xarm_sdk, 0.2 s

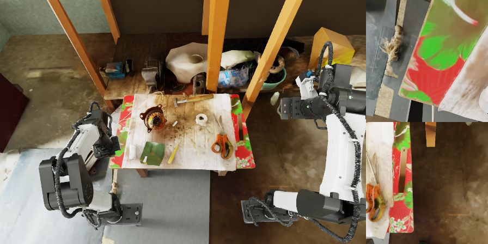R 277 -356 322, 50 0 -87, -2 -100 -1, 94. L 235 340 69, -1 0 -100, 33 -94 -1, 1. Camera -114 24 916, 51 0 -86, -2 -100 -2
right.set_servo_cartesian([276.9, -355.5, 322.0, -179.5, -29.9, -1.4])
right.set_gripper_position(850)
left.set_servo_cartesian([235.0, 340.1, 68.7, -179.7, 0.6, 19.2])
left.set_gripper_position(9)

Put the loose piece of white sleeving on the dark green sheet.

right.set_servo_cartesian([276.8, -355.5, 322.1, -179.5, -29.9, -1.4])
left.set_servo_cartesian([235.8, 337.8, 68.5, -179.6, 0.3, 18.8])
left.set_gripper_position(0)
